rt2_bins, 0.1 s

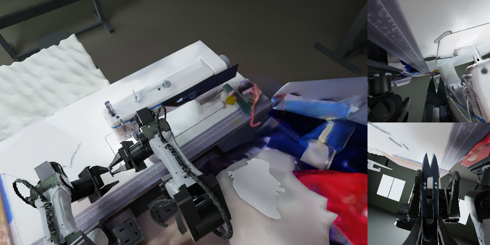R 151 -1 168, 19 88 -43, -95 5 -31, 21. L 160 17 110, 13 -76 -64, 96 -6 27, 47. Camera -210 -33 862, 45 -30 -84, -58 -81 -2

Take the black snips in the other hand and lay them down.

0 128 128 128 128 128 128 212 128 128 128 128 128 128 142
